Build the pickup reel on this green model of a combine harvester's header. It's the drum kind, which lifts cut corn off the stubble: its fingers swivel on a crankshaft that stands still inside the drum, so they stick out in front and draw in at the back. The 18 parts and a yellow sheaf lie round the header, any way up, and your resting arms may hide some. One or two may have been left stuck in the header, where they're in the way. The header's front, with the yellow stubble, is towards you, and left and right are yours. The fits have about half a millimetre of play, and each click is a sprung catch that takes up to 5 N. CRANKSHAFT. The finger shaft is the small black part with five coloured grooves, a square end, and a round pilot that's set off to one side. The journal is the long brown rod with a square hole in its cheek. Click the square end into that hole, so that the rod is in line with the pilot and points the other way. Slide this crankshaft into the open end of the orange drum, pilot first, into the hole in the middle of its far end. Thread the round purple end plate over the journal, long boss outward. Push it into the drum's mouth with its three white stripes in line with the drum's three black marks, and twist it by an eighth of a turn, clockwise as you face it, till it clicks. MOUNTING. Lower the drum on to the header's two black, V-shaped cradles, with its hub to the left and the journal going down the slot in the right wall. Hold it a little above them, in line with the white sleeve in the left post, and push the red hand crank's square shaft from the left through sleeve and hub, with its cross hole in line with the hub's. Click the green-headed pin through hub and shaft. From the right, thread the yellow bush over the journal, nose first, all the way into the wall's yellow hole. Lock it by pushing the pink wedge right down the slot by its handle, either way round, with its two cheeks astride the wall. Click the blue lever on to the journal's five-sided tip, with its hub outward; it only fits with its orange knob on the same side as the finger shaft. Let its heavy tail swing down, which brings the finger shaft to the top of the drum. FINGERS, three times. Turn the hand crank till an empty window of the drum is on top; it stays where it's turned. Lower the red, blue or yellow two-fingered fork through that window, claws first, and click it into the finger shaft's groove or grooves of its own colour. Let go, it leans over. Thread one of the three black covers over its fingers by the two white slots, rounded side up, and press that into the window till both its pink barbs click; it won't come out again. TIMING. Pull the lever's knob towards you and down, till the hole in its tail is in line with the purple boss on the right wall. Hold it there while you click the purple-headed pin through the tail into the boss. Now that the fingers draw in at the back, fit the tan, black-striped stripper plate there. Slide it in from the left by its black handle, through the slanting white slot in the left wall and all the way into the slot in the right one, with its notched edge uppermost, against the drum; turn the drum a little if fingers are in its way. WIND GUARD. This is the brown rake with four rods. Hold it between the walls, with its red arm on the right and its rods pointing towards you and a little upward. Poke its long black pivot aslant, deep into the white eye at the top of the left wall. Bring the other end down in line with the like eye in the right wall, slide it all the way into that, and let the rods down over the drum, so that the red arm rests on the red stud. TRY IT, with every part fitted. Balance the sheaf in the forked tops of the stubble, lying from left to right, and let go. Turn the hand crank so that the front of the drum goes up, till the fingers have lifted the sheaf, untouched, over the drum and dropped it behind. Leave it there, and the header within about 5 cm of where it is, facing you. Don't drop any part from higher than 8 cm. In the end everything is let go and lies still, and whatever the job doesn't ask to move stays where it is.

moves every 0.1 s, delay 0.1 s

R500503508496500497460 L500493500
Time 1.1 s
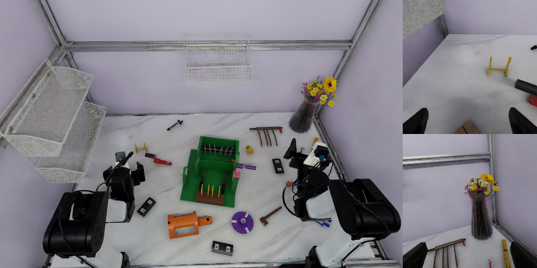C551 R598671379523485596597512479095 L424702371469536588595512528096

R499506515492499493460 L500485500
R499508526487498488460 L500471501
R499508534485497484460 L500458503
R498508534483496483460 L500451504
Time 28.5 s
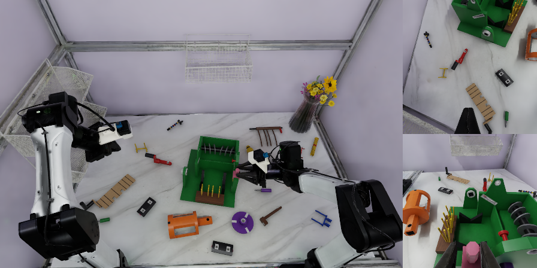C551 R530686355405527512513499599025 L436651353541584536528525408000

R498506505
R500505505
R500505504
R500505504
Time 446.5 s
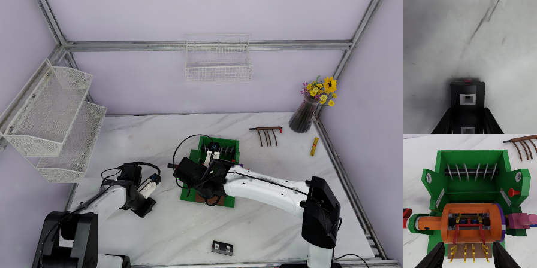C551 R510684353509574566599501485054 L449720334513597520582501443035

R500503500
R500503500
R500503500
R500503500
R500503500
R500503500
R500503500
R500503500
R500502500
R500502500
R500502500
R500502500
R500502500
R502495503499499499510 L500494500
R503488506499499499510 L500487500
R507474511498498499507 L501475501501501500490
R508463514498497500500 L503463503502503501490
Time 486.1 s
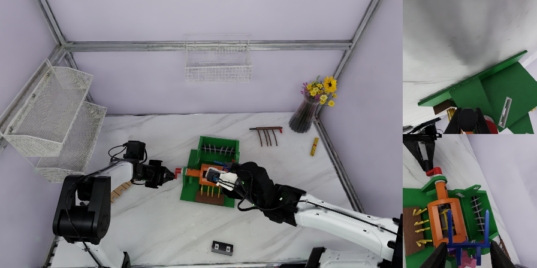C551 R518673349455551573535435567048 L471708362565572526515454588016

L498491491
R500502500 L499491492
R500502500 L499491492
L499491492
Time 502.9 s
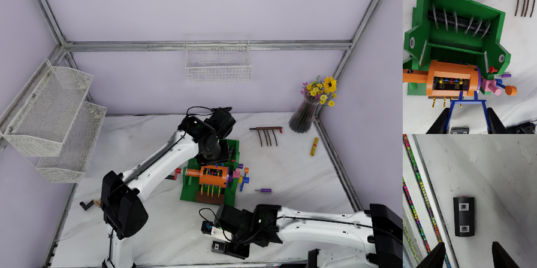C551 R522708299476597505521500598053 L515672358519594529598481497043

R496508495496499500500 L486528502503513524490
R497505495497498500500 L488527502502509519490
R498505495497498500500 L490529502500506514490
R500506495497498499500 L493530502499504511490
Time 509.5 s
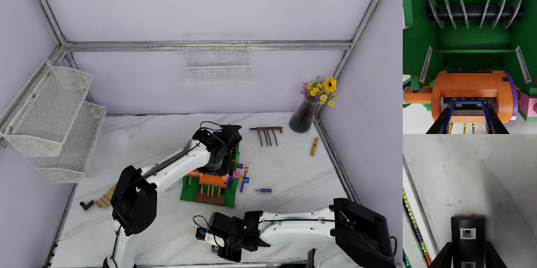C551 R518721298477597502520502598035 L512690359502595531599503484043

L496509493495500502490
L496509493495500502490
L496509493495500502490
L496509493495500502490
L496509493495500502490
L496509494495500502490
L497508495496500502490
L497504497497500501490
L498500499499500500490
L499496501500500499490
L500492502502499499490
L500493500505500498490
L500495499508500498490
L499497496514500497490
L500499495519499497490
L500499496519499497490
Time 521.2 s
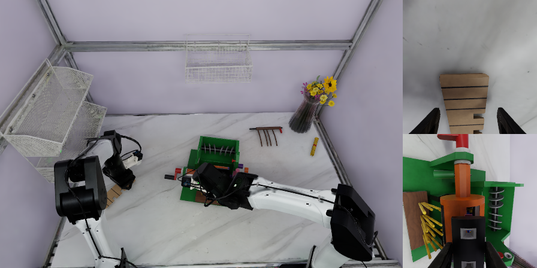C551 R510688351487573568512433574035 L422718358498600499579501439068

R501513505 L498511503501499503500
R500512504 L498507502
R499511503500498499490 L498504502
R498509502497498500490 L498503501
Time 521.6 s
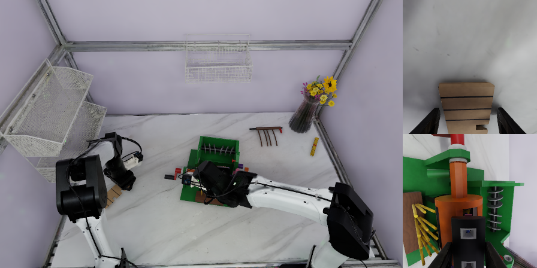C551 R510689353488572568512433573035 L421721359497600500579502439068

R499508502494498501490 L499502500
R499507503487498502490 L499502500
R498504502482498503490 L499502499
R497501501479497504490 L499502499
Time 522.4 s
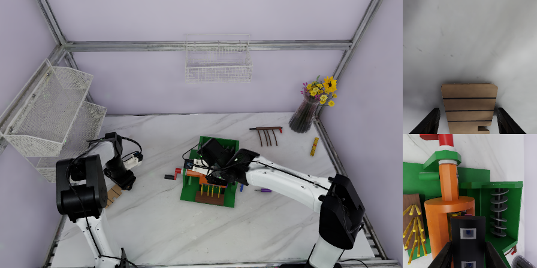C551 R511687359484585551516451586035 L421721359496600500579503439068

R500511490472496503490
R499510489472496503490
R499510487472496503490
R500511486475496503490
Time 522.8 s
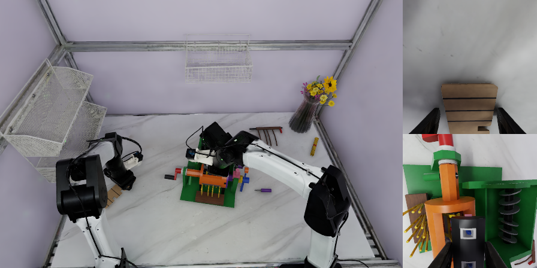C551 R511688362481593532518471594035 L421721359496600500580503439068

R500510484478496502490
R500509482483495501490
R498508483488496501490
R498507484491496501490
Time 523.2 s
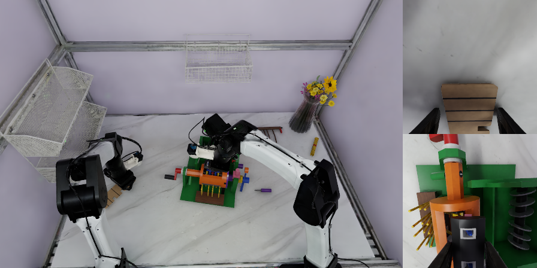C551 R511689362480596518518486597035 L421721359496600500580503439068

R498506487493497501490
R498506489494497501490
R498505490495497501490
R498505492496498501490
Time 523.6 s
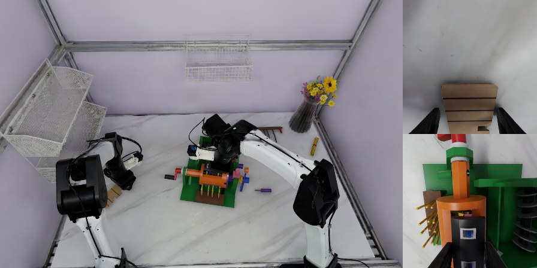C551 R511689359479597514517490598035 L421721359496600500580503439068

R499505494497499500490
R500505496
R501505497
R501504498
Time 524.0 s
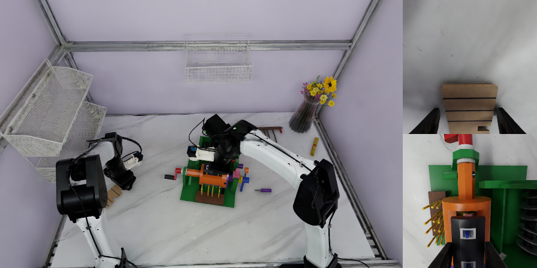C551 R511689358478597512516492598035 L421721359496600500580503439068

R501504499
R500502500
hold
hold
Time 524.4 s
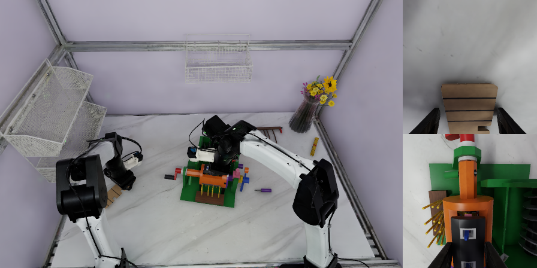C551 R511690358478597511516493598035 L421721359496600500580503439068

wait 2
R498501500500499500490 L500501500
R496502500499498500490 L499500500
R498503500 L500500500500500500460
R500503500 L500500500500500500460
R500502500 L500500500500500500460
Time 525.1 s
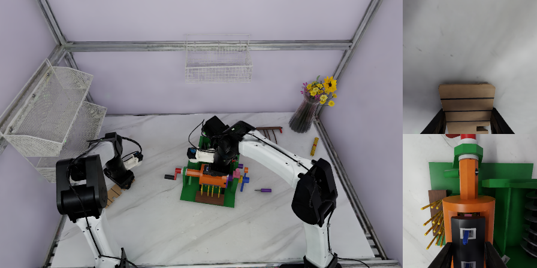C551 R511691358479597510515493599035 L421721359496600500580503439051

R500504500 L500500500500500500460
R498504500 L499500500500500500460
R498504500
R498504500
R498504500
R497504500
R497504500
R498504500
R498504500
R498504500
R498504500
R499499500 L500496500
R501495499 L500492500
R499495500 L507489504500503500490
R498495500500501502490 L515485508500506500490
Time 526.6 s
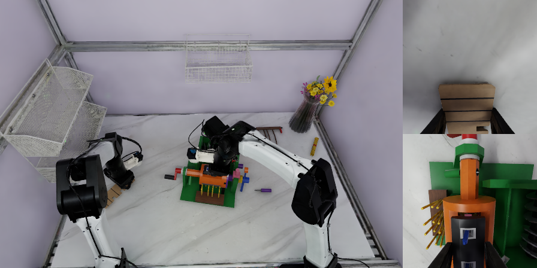C551 R511691358479597510514493599035 L421721359496600500580503439051

R498496500 L526485516500512500490
R498497500 L536488521501516500490
R498497500 L531494516500514500490
R498498501 L531496514499515500490
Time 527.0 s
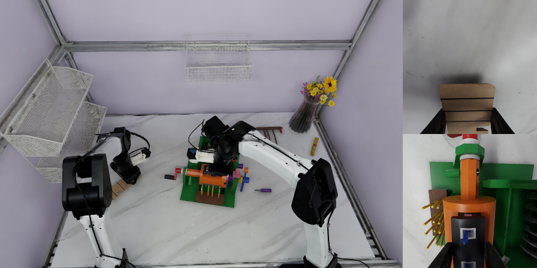C551 R511691358479597510514493599035 L430718365496600502571504429051

R498498501 L531495516499516500490
R498498501 L526493517500514500490
R498498501 L531493518500515500490
R498498501 L534493517499516500490
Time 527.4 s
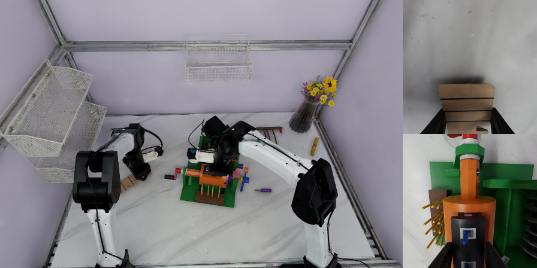C551 R511691358479597510514493599035 L438719369496600502561504421051

R498498500 L528494515499514500490
R498498500 L529496514499515500490
R498498500 L525497511499513500490
R498498500 L524498512499513500490
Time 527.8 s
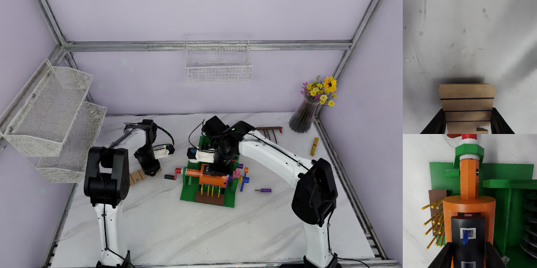C551 R511691358479597509514494599035 L448719375496600502548504413051

R498499500 L521497510500511500490
R498499500 L518496508500510500490
R498499500 L514494506500508500490
R498498500 L513494506500507500490
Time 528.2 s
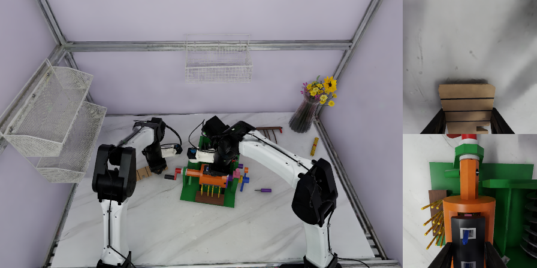C551 R511691358478597510514494599035 L453720378496600502541504409051

R498498500 L512494506499506500490
R498498500 L510494504499505500490
R498498500 L506498502499504500490
R498498500 L503500499
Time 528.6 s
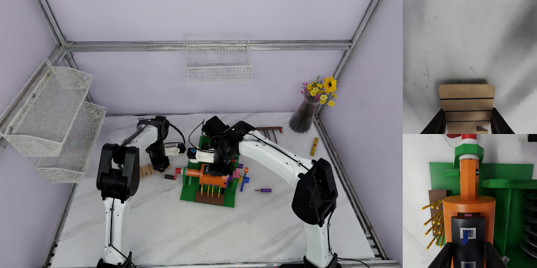C551 R511691358478597510515494599035 L456720380496600503536504407051

R498499500 L502502499
R498498500 L502504499
R498498500 L502503500
R498498500 L503502500
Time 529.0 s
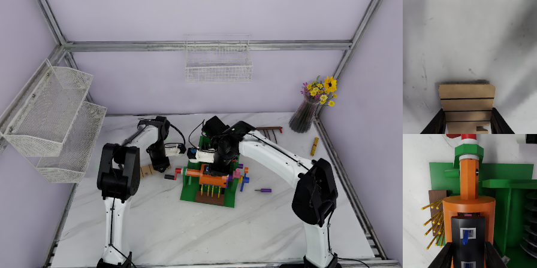C551 R511691358478597510515494599035 L456720380496600502536503407051

R498498500 L503501499
R498498500 L502500499
R498498500 L503500500
R498498500 L502500499
R498498500 L502499499
R498498500 L502499499
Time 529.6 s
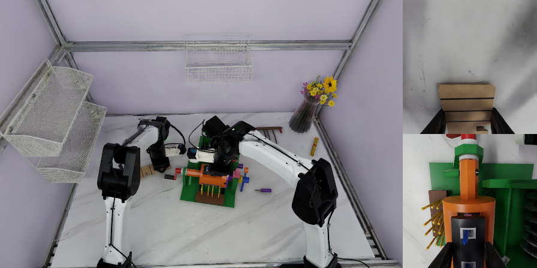C551 R511691358478597509515494599035 L457721380496600502535503406051

hold
hold
hold
hold
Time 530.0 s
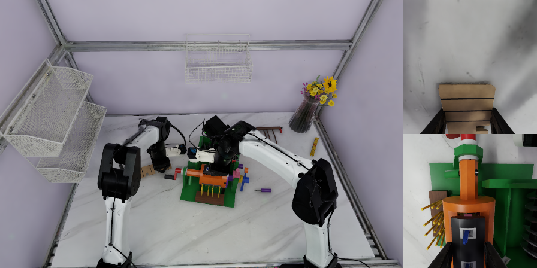C551 R511691358478597509515494599035 L457721380496600502534503406051

hold
R503498501
R503498501
R503499499502500499490 L500500500500500500515
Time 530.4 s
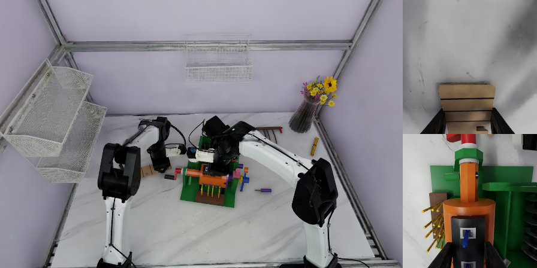C551 R510691358476597509515494599035 L457721380496600502534503406051

R504500497 L500500500500500500515
R505503498 L500498500500500500514
R505504500 L499495499
R505506501 L498489499
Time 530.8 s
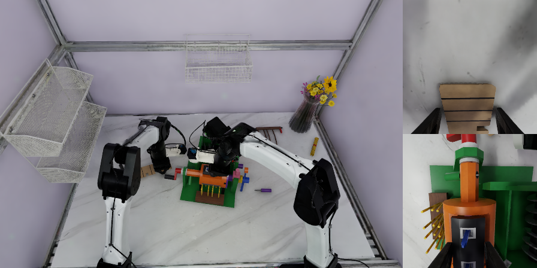C551 R510692358475596510515493599035 L457721380496600502534503406065

R505507500 L497484499
R505507500 L497484500
R505507500500500497490 L497480503
R505508500499500497490 L497478505
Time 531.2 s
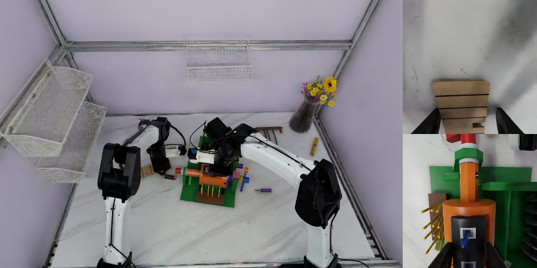C551 R510692358475596511515493599035 L457720378496600499534501406065

R505509500499500497490 L497476506503499499500
R504509499499500497490 L497475506504499499500
R504510499499500497490 L497477505504499499500
R504510499499500496490 L498479504504499499500
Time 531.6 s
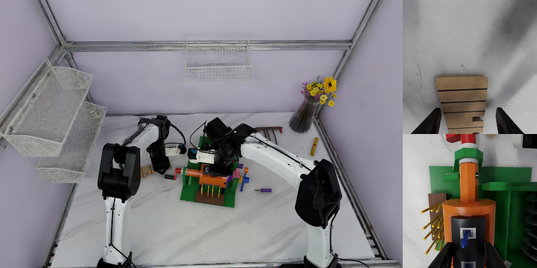C551 R510692358475596511515493599035 L457719378495600499533500406065

R505510499499500496490 L498479506504499499500
R506512498498500495490 L498479506504499499500
R507513498498500494490 L498480507504499499500
R507513497498500494490 L498481507505499499500
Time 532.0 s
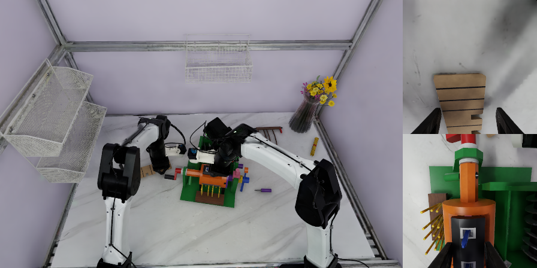C551 R510692358475596511515493599035 L456718378495600498533500406065

R507513498498500494490 L498483506504499499500
R508513498498500494490 L498488504503500499500
R508513498498500494490 L499495502
R508513498498500494490
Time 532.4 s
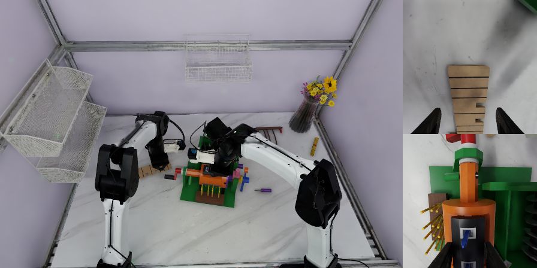C551 R510692358475596511515493599035 L456713380496600503534504406065

R508513498498500494490 L501503499
R507512498498500495490 L501503499
R506507498498500496490 L501503499
R505503497498500497490 L501503499
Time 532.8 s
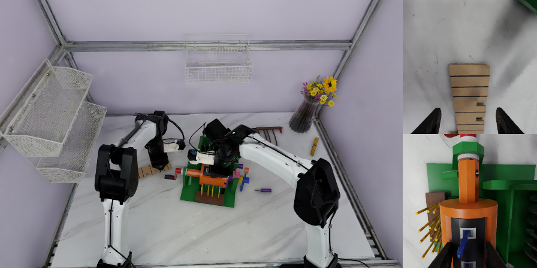C551 R510694358476597511515493599035 L456713380496600503534504406065

R505503497498500497490 L501503499
R505503497 L501503499
R505503497 L501503499
R504503497 L500503499
R504503497 L500503499
R504503497 L500503499
R504503497 L500503499
R504503497 L500503499
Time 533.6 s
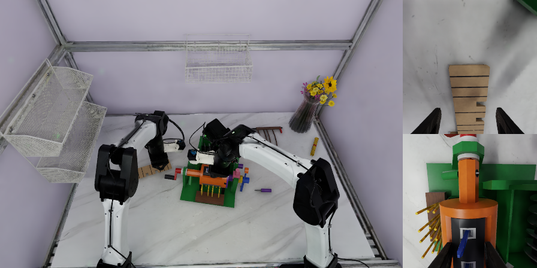C551 R510694358477597510515493599035 L456713380497600503534504406065

R504503497 L500503499
R504503498 L500502500
R504503497
R504503497
R504503497
R504503497
R504503497
R502505499499500499490
R500508500
R499511502
R497513503500500500490
R497513503
R497513503
R497513503
R497513503
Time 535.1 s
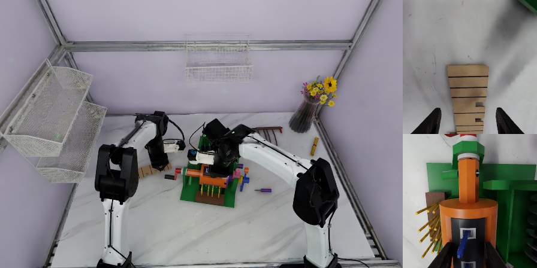C551 R511694358477597510515493599035 L456713380496600502534503406065

R497509503
R496505503501500501490
R496501503501500502490
R496497503502500503490
R495494504502500503490
R494490503503500504490
R494486503503500505490
R494482504504500505490
R494483504504500505490
R493483503504500505490
R494483504504500505490
R494483504504500505490
R494483504504500505490
R494483504504500505490
R494483504504500505490
R494484504504500505490
R494484504503500505490
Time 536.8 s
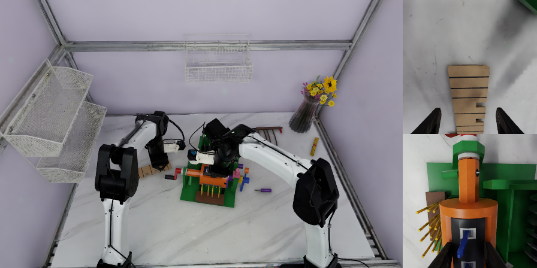C551 R511694358477597510515493599035 L456713380496600502534503406065

R494485504503500505490
R494486504503500505490
R495487504504500504490
R495487504503500504490
R498494502502500502490
R501501500500500500490
R501501499500500500514
R501501499500500500511
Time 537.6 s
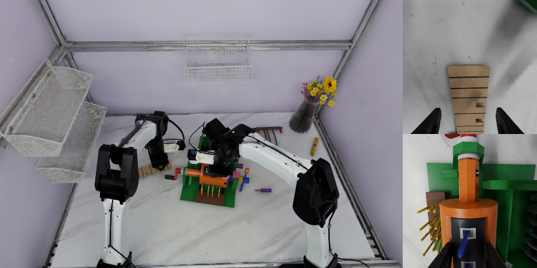C551 R511694358477597510515493599035 L456713380496600502534503406065

R500501500500500500510
R500505500
R500513500
R501516499497500498500
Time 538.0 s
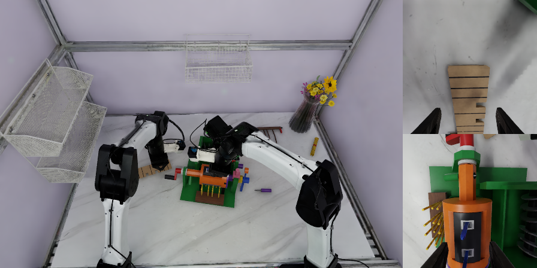C551 R511690358475596512515491598046 L456713380496600502534503406065

R501514499497500498500
R501511498497500498500
R500505497497500498500
R500499497497500498500
R500492497497500498500
R499486498
R504481496
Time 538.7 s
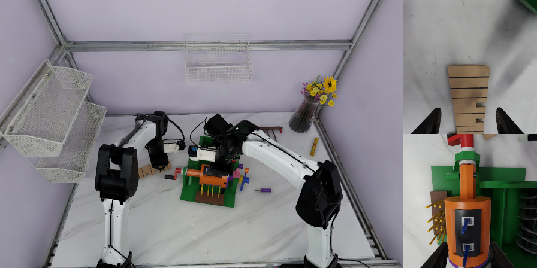C551 R511685358475596513515491598046 L456713380496600502534503406065

R508478493496499498500
R516475490495498499500
R522472487495497500500
R526471485494496501500
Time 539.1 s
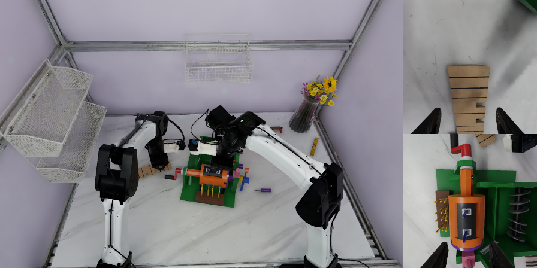C551 R512678357475596512514491599046 L456713380496600502534503406065

R531466483495495502484 L500496500
R532461482496494505484 L500491500
R533461480496493505491 L501487499
R523473483496494504500 L500489497
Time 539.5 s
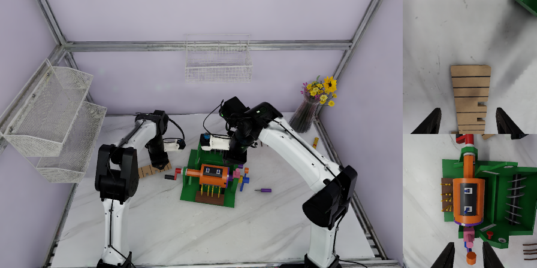C551 R523667355473596508512495599031 L456711381497600504534505406065

R524490490495493505500 L505486496500498502500
R529505496493492505500 L510482496501497503500
R535513501491491506500 L514476498503496504500
R534520505492492506500 L522471498505494504500
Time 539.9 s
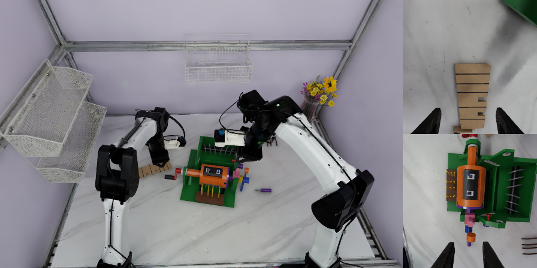C551 R534666356470595504509499600031 L459708382496600505534506406065

R527525505493491507500 L526467497507492505500
R522530504494491508500 L528463497508490506500
R512519504497492508500 L518469497507491505500
R513520505498493509500 L517468496508490504462
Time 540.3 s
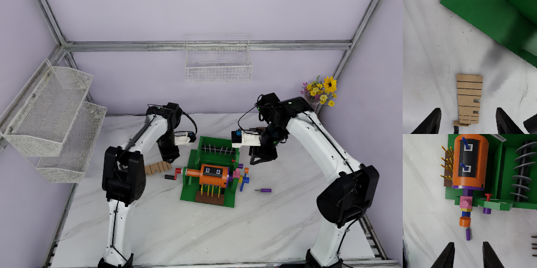C551 R544673358468594496506506600031 L468701383493599511536512408065

R515522505499494510500 L516468493508489504462
R520530504497494510500 L521461493511489504480
R516522504498496509500 L518464495510491503500
R515520503500495510500 L519463492511491502500
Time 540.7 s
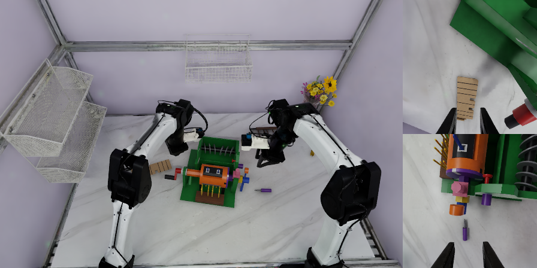C551 R553682361462592493503509600031 L478693382490598517542520411028

R516524501499495511500 L517459491512489501500
R521531498498495512500 L520454490514488501500
R517523500499497510500 L515457492513490500500
R516524498500497511500 L515455489513490499500
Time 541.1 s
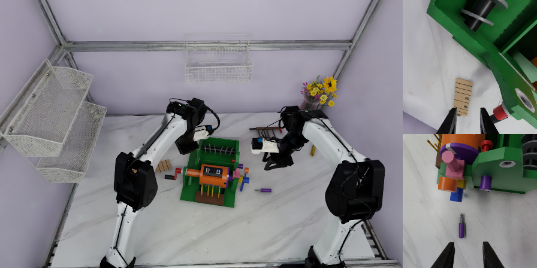C551 R559688361456590492501509600031 L484688380487597523546526415028

R516527495500497512500 L513455487513489499500
R520533491499497514500 L517450486515488498500
R516525493500498512500 L513456488513490498500
R514523493501498512500 L513456485514490497500
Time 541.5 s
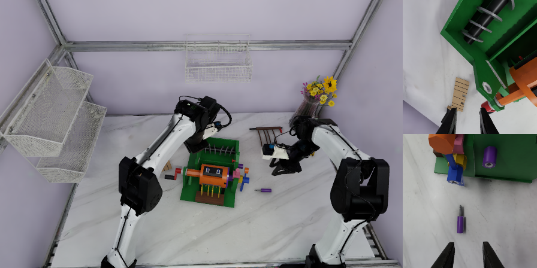C551 R569697360449586493501509600031 L494678376487594532552534421028

R512525490502498513500 L511456484514489496500
R516529485501498514500 L514451482516488495500
R512523488501499512500 L510455486514490495500
R508519490502499512500 L512456484515490494500
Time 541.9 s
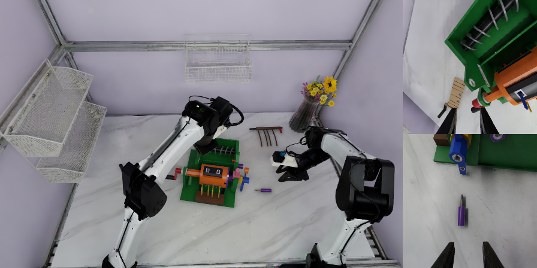C551 R575703357443582495500506600031 L500672373487592538556538427028

R505517489503499512500 L511457482516488493500
R505518486502500512500 L514456482517487492500
R502519487501501511500 L523457481520486488500
R495519490500500510500 L527460483521485485500
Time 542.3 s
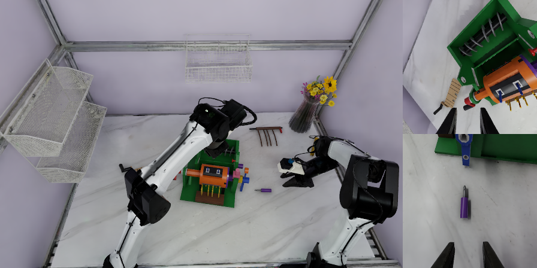C551 R579708354437578499501501600031 L509663366490587548564543436028

R490515493499500509500 L518469489518486487500
R488513495499500507500 L521480496518486486500
R486511495498500506500 L525490500519485484500
R487509495497500506500 L522491502518486485500
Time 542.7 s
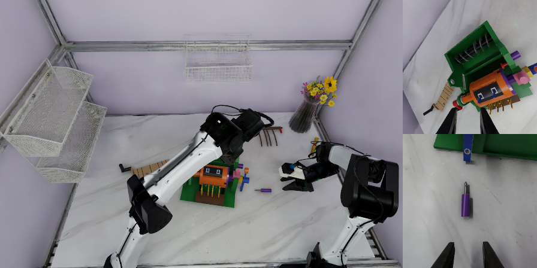C551 R579711354435576501500499600031 L517661362493583556571543445028

R488507494496500506500 L527493500519487482500
R490505494495501506500 L530493499520486478500
R490505492495501506500 L524491500519487480500
R490504491494501506500 L526491497519487477500
